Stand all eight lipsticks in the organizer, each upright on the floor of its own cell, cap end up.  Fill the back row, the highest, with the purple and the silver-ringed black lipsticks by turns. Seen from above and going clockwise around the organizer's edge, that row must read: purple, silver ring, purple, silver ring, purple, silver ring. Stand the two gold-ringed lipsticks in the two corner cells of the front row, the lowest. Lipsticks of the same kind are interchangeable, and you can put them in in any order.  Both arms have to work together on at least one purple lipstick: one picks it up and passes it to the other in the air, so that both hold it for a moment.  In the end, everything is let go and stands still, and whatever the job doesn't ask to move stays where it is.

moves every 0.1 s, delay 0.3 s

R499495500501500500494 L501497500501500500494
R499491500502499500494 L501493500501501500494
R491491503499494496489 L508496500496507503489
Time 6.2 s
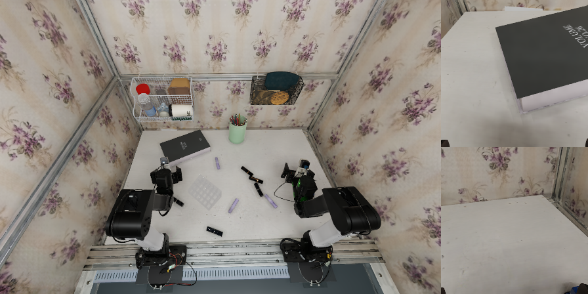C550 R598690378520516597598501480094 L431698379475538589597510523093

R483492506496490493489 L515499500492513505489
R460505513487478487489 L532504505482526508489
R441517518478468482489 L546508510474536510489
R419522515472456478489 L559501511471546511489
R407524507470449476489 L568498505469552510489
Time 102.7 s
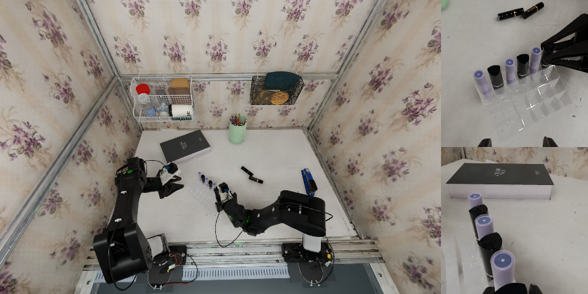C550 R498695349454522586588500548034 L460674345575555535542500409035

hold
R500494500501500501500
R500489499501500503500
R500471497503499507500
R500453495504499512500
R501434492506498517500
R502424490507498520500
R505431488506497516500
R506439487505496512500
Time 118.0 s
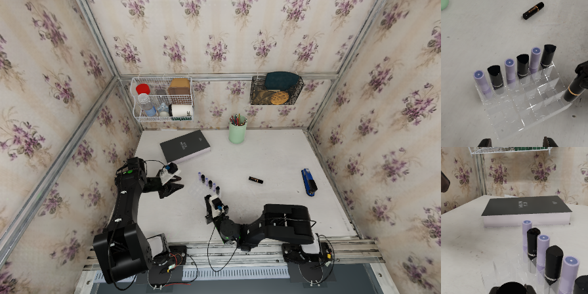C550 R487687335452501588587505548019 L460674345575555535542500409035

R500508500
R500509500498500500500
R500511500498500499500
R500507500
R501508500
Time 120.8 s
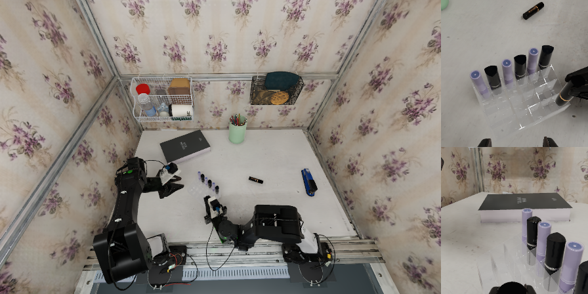C550 R486692336453500588588502547019 L460674345575555535542500409035

R504504499501501496500
R503505500500501497500
R502507500500501497500
R502507500
R502510499
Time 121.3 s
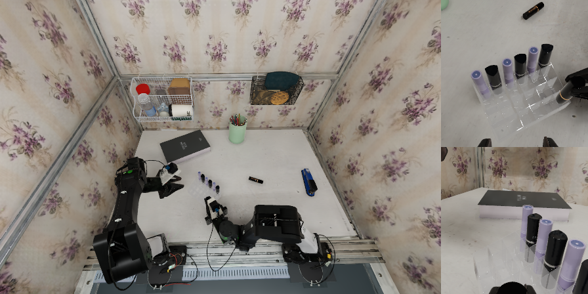C550 R487694336452501587587496549019 L460674345575555535542500409035

R501511499499501498500
R501509500
R501508499498501500500
R501508499497501502500
R501508499497501502500
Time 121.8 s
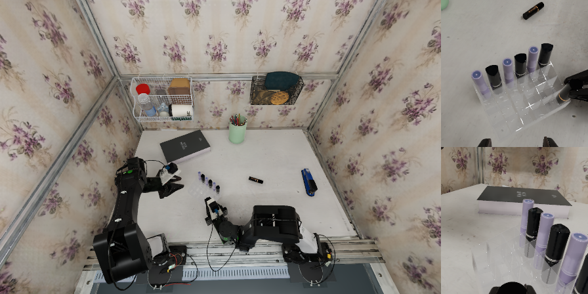C550 R487696336451503587587494549019 L460674345575555535542500409035

R500510498497501502500
R499510498497500502500
R499511498497500502500
R498509497497500503500
R498505497498500503500
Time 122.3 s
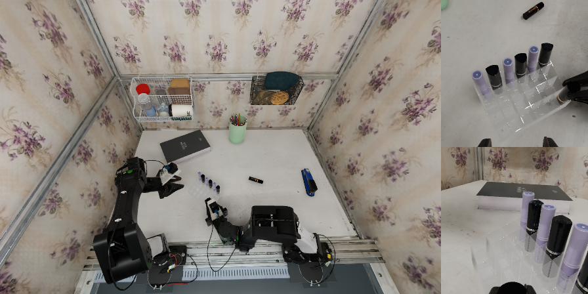C550 R487699336452504587587495549019 L460674345575555535542500409035

R498502497498500503500
R498502497
R498502497
R498502497
R498502497
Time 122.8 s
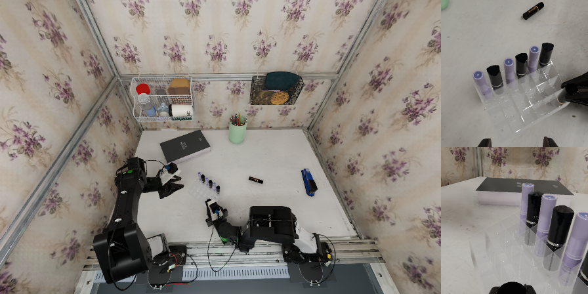C550 R487701336452505587587496549019 L460674345575555535542500409035

R498502498
R499502499
R499502499
R499502499
R499502499
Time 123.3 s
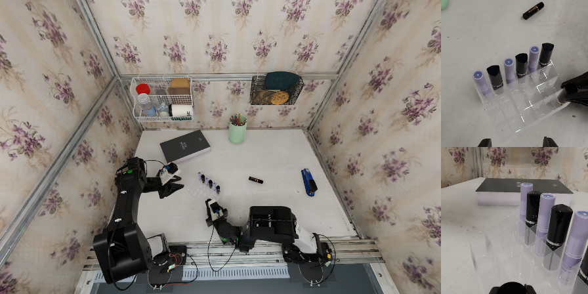C550 R487701336452505588588499548019 L460674345575555535542500409035

R499501499
hold
R500502499
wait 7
R500501499500500499522
R500501499500500499522
R500500500500500500514
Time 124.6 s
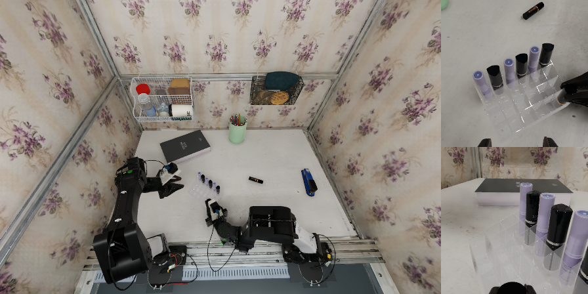C550 R487701336452505588588499548019 L460674345575555535542500409035

R501495502
R501494503501501503500
R501494503501501503500
R500490502501501504500
R499487500501500505500
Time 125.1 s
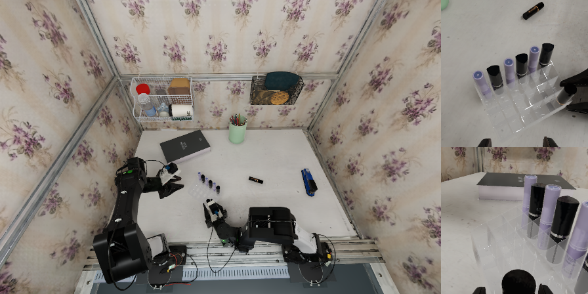C550 R487703335452507587587496549040 L460674345575555535542500409035

R498472498501500508500
R497457497501499512500
R498439496502499516500
R499428494502499518500
R503429491502498518500
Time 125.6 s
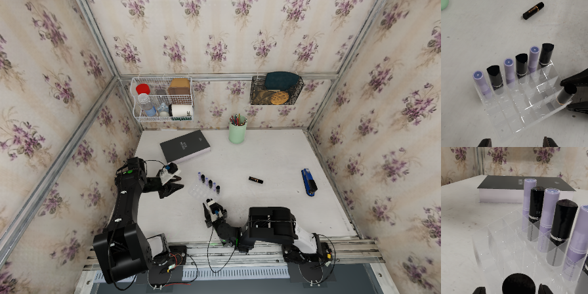C550 R486701335452505587587499549040 L460674345575555535542500409035

R505433490502498517500
R508439491502498516500
R510441492502498515500
R509452493502498511500
R508461494502498507500
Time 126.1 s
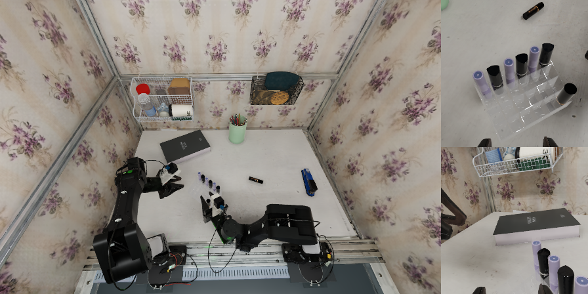C550 R486674333450491586584518551040 L460674345575555535542500409035

R499481500502498496500
R492496506503498485500
R483510518504498472500
R478514528504498464500
R481516543503498457500
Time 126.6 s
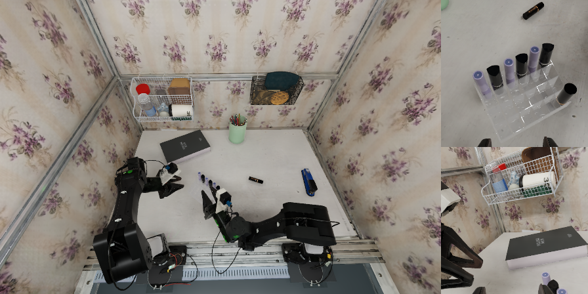C550 R488663331450486585582524552040 L460674345575555535542500409035

R485522550501497451500
R497526555497496448500
R506527556493495447500
R521528552488494448500
R532528547484493449500
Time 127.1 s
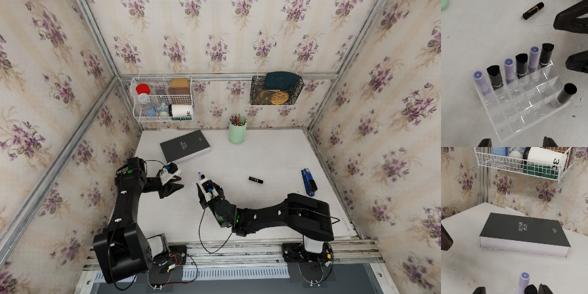C550 R481670346448507585584485552040 L460674345575555535542500409035

R547529537479492451500
R558527529476491453500
R569524516471490457500
R577520505467490460500
R583512491464491466500
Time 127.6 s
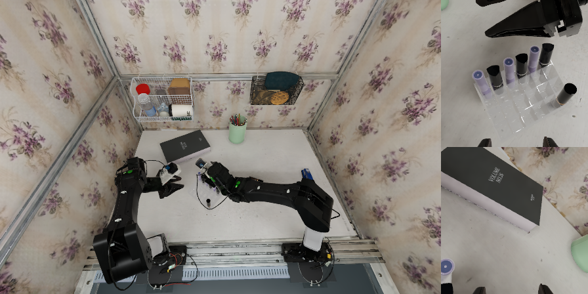C550 R490677370462547580563451560040 L460674345575555535542500409035

R586506480462492470500
R585497471462493476500
R583488466463495481500
R572481469469497488500
R563477473474499492500
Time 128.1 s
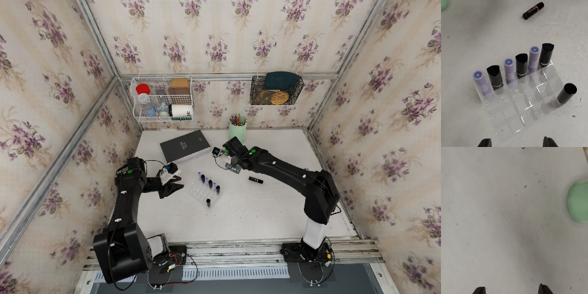C550 R519680378484583554540456580040 L460674345575555535542500409035

R547479480482500496500
R535481487488501499500
R522492490491501499500
R514499493492500498500
R507513495491499497500
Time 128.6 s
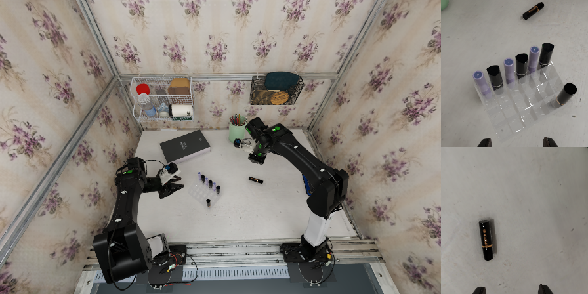C550 R543670375494595530539474588040 L460674345575555535542500409035

R504525497488499495500
R505535496486499494500
R505540496485500493500
R506540493485500493500
R507541491484500493500
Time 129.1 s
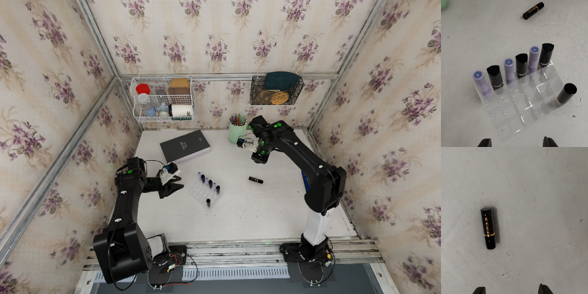C550 R546675375498598520540482590040 L460674345575555535542500409035

R509541488484500493500
R509540487484500493500
R509529487487500494500
R508519489490500496500
R508508490493500498500
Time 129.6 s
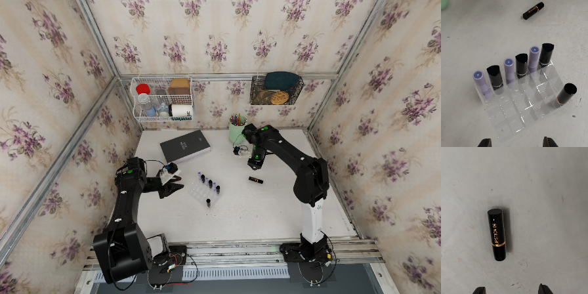C550 R546690375506600506539492592040 L460674345575555535542500409035

R507502491494500499500
R507501492495500499500
R507501492495500499500
R507501492495500499500
R507501492495500499500
